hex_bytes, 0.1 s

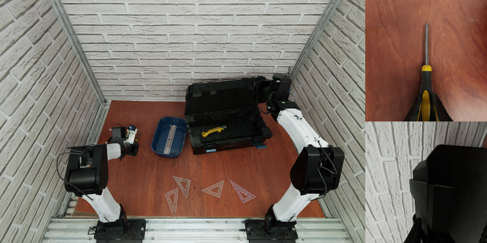R 347 566 669, -8 34 94, 5 94 -33, 17. L -269 860 508, 8 83 56, 98 4 -20, 16. Camera 878, 0 78 62, 100 0 0

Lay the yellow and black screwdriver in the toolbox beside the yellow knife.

800800800800800800DEF8537FC75A7FC7F37FEFFF
